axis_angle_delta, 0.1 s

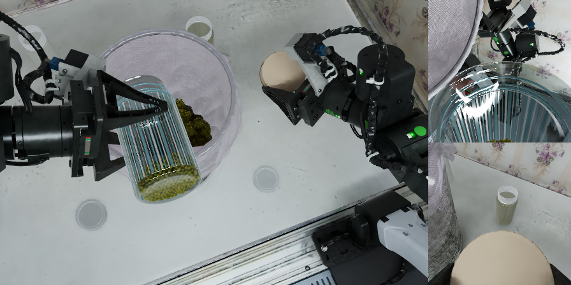R 288 -224 220, 81 41 -43, 48 -87 8, 75. L 206 19 383, -16 -92 -35, 16 -37 91, 76. Camera 13 9 835, 31 -12 -94, -35 -94 0

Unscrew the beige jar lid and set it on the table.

right position: 5.1 -1.4 -4.6; rotation: 0.24 -0.21 -0.95 13.9; gripper: 3.4
left position: 2.0 -1.6 -0.6; rotation: 0.28 0.93 0.26 28.1; gripper: 3.6
